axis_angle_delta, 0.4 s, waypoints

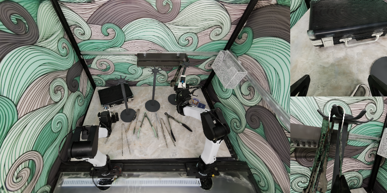R 530 -220 307, 94 -24 25, -28 -95 13, 2. L 377 343 64, 85 16 -51, 18 -98 -1, 94. Camera -130 60 887, 65 0 -76, 0 -100 0

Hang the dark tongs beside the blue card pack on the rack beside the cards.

right position: 0.1 0.3 -0.3; rotation: -0.04 0.03 -1.00 16.2; gripper: 0.0
left position: 0.0 0.0 0.0
